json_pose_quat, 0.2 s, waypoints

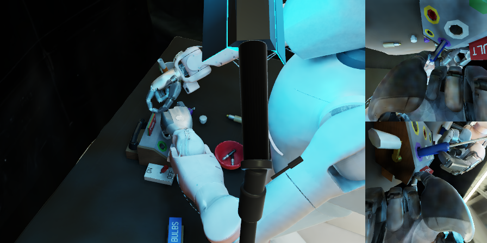R 542 -35 100, -19 81 -56, -98 -9 21, 0, tips -34 -97 189, -32 -99 188, -20 -80 96, 0 -81 91, 19 -87 80. L 459 -35 111, 32 -60 -73, 65 -42 64, 12, tips -37 89 194, -38 111 195, -19 77 100, 2 78 95, 21 84 84. Camera 150 739 984, 25 -63 -73, -93 -36 0
{"right": {"position": [0.542, -0.035, 0.100], "rotation": [0.243, -0.618, 0.631, 0.400], "gripper": 0.000, "thumb": [-0.034, -0.097, 0.189], "index": [-0.032, -0.099, 0.188], "middle": [-0.020, -0.080, 0.096], "ring": [0.000, -0.081, 0.091], "little": [0.019, -0.087, 0.080]}, "left": {"position": [0.459, -0.035, 0.111], "rotation": [0.368, 0.842, 0.394, 0.020], "gripper": 0.012, "thumb": [-0.037, 0.089, 0.194], "index": [-0.038, 0.111, 0.195], "middle": [-0.019, 0.077, 0.100], "ring": [0.002, 0.078, 0.095], "little": [0.021, 0.084, 0.084]}}

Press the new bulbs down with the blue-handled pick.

{"right": {"position": [0.540, -0.036, 0.096], "rotation": [0.236, -0.618, 0.634, 0.400]}, "left": {"position": [0.460, -0.029, 0.105], "rotation": [0.357, 0.843, 0.402, 0.023], "gripper": 0.000, "thumb": [-0.038, 0.089, 0.194]}}
